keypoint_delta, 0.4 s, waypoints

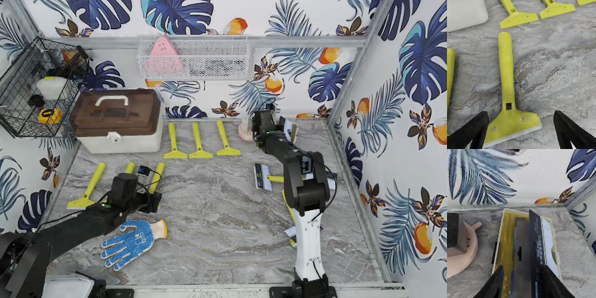R 215 785 728, 41 55 73, 91 -31 -27, 46. L -260 818 451, 20 71 67, 96 0 -28, 77. Camera 883, 0 78 63, 100 0 0

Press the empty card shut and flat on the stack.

R508492508470498505467533502 L525492461545484465560487518
